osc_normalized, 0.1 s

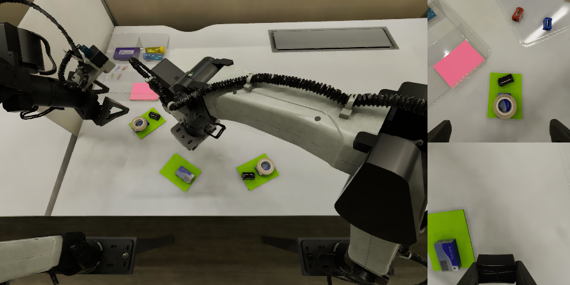R 285 59 82, 12 18 -98, 73 -69 -4, 34. L 367 265 148, 45 -45 -77, -71 -70 0, 93. Camera 59 -7 541, 42 2 -91, 0 -100 -3

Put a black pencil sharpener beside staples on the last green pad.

[-0.042, 0.076, -0.002, -0.001, 0.000, 0.003, 0.52, 0.000, 0.000, 0.000, 0.000, 0.000, 0.000, -0.99]
